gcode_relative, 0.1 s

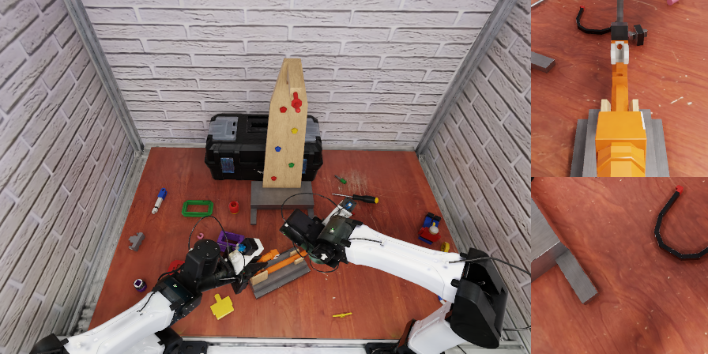R 287 -111 161, 66 -27 -70, -54 -81 -21, 12. L 200 70 139, 42 -83 -38, -89 -45 0, 16. Camera -116 65 887, 63 -1 -78, 1 -100 1

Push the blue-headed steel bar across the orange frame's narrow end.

T1 G91 G1 X-0.3 Y0.5 Z-1.8 A0.0 B0.0 C0.0 S9.4
T2 G91 G1 X0.0 Y0.0 Z0.0 A0.0 B0.0 C0.0 S9.4
